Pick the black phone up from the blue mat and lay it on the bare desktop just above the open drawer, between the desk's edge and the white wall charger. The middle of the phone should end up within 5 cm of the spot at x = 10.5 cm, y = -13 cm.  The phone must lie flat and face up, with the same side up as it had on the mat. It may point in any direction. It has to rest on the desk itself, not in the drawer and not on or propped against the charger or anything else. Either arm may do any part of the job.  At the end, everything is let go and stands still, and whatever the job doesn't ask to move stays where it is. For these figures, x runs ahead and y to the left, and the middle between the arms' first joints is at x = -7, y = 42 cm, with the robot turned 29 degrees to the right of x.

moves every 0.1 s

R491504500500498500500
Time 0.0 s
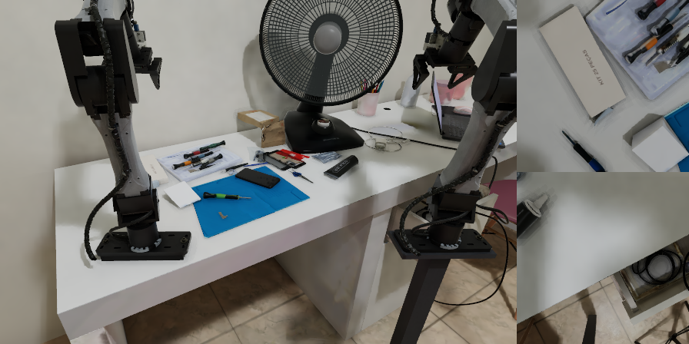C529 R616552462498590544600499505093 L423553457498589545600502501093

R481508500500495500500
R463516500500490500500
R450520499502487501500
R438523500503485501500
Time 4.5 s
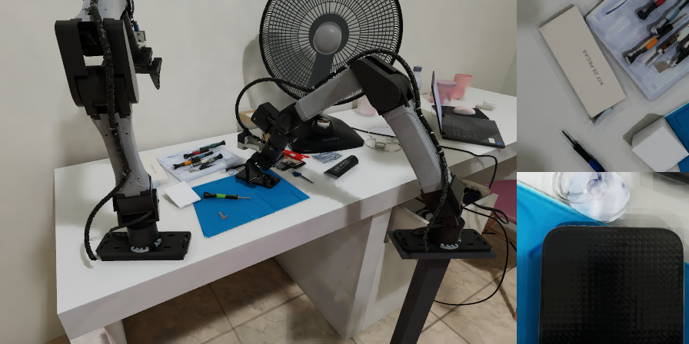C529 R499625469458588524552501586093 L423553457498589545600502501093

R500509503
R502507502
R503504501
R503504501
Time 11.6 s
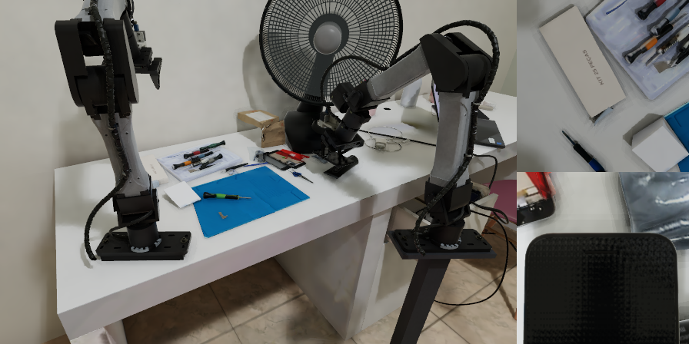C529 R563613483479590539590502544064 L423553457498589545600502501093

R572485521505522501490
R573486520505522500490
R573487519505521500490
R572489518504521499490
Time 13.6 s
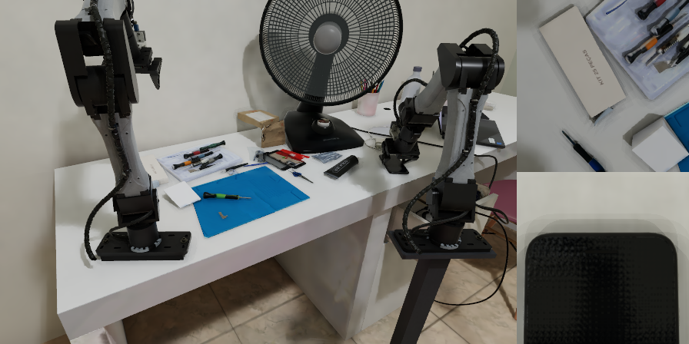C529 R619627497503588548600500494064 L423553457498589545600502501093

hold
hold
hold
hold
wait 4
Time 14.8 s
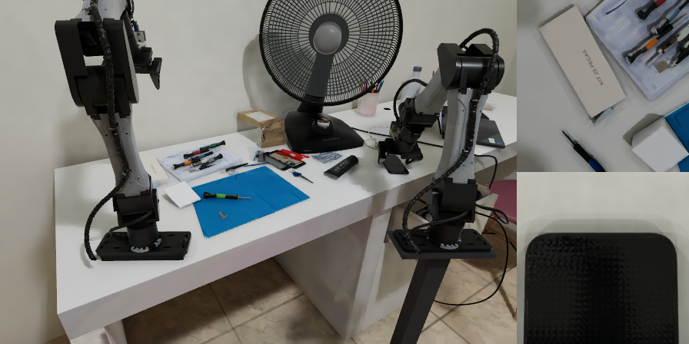C529 R619627497503587548600500494092 L423553457498589545600502501093

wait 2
R500497498500500500500
R500493497501500500500
R500484495503500500500
R500474493505500500500
R499457486506500499500
R498442484507500499500
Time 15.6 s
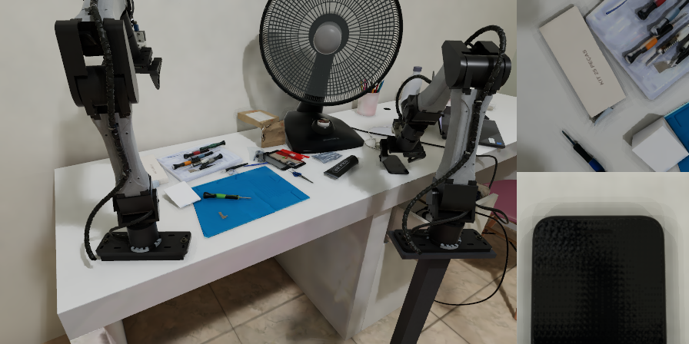C529 R619621494503586550600500494092 L423553457498589545600502501093

R497435477505499500500
R497438469
R497451463497499501500
R496459462494499501500
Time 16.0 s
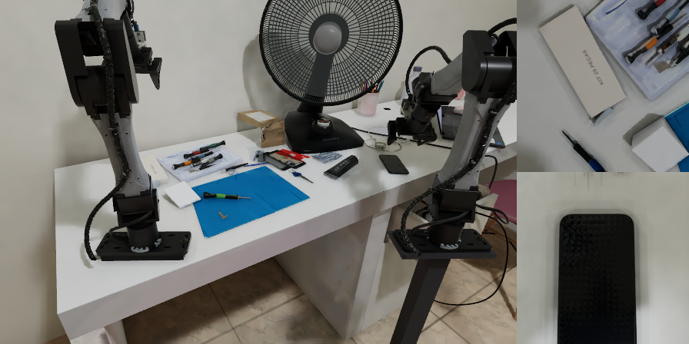C529 R619603486504585553600499494092 L423553457498589545600502501093

R495469470494499502500
R495474476495499502500
R496482485497499502500
R497486492
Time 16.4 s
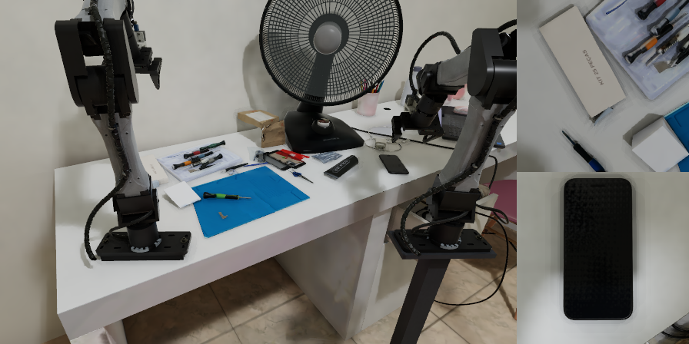C529 R619599479503588546600500494092 L423553457498589545600502501093

R497487498
R498486501503499501500
R498484504504499500500
R498484505505499500500
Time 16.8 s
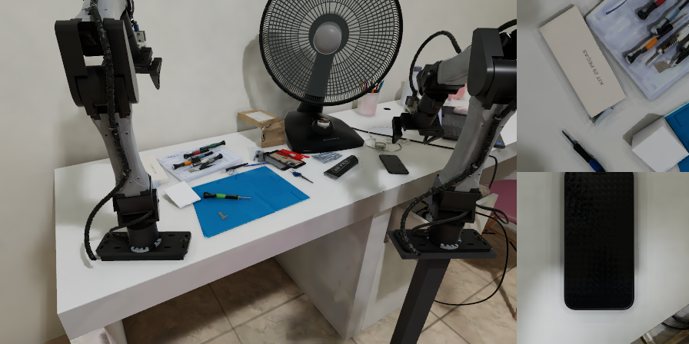C529 R618599478503589545600500494092 L423553457498589545600502501093

R498485504505500500500
R498491502503500500500
R499496502
hold
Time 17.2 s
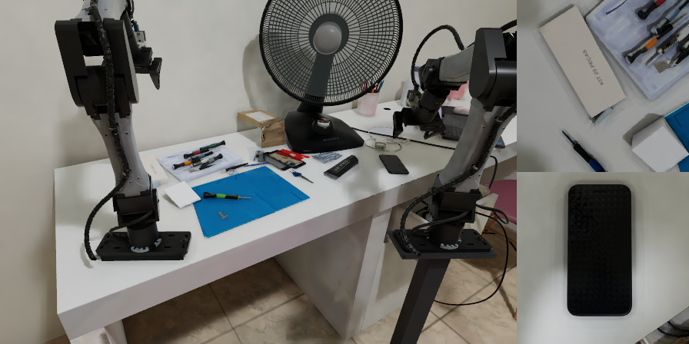C529 R618595479503587549600500494092 L423553457498589545600502501093

hold
R500502500
R500502500
R500502500
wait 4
R500502500
hold
hold
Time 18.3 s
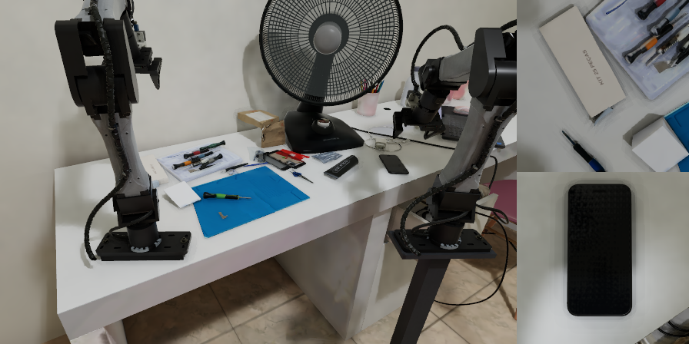C529 R618595479503588548600500494092 L423553457498589545600502501093

hold
hold
hold
hold
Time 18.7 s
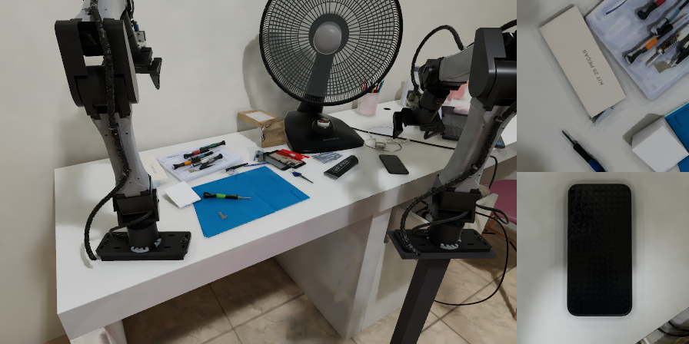C529 R618595479503588548600500494092 L423553457498589545600502501093

hold
hold
hold
hold
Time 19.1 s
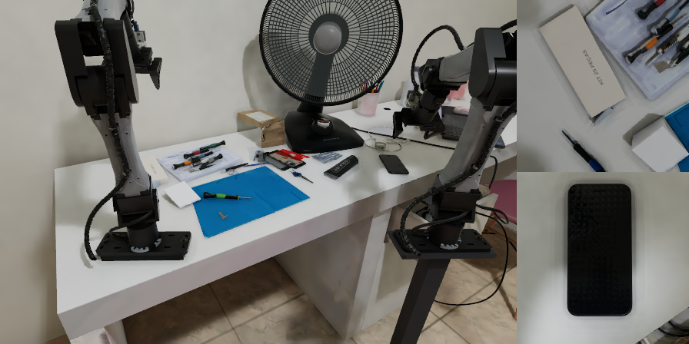C529 R618595479503588548600500494092 L423553457498589545600502501093

done
